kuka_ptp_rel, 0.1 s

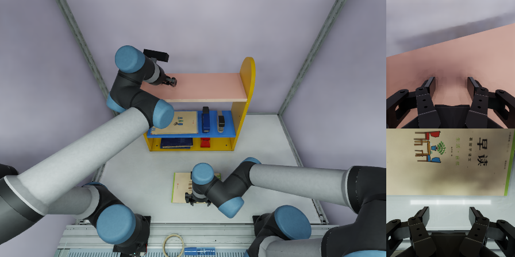R joints -136 -97 146 -137 -88 45, 115 5 59, -5 0 -100, -2 -100 0, 62. L joints -216 -106 112 -138 -79 -12, 519 153 438, 64 -23 -73, -34 -94 0, 50. Camera -133 32 898, 64 1 -77, 0 -100 -1

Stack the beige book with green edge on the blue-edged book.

R: PTP_REL {A1 0.00, A2 0.81, A3 0.26, A4 -1.07, A5 0.00, A6 0.00}
R: GRIP(50.3)
L: GRIP(50.4)
